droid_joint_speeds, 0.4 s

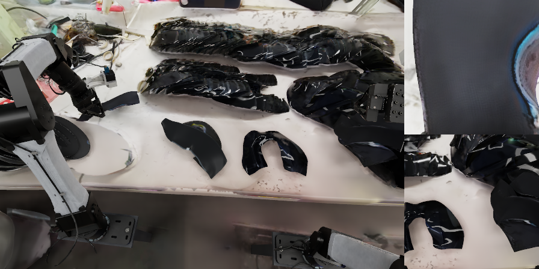R joints -12 76 98 -83 -7 -10, 276 -337 315, 51 1 -86, 1 -100 -1, 95. L joints 21 122 97 -74 15 74, 358 392 56, -6 -30 -95, -77 -59 23, 67. Camera -22 13 703, 45 3 -89, 11 -99 2

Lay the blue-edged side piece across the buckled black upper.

[0.00, 0.00, 0.00, 0.00, 0.00, 0.00, 0.00, 0.00, 0.01, 0.02, -0.01, 0.00, 0.01, 0.34]
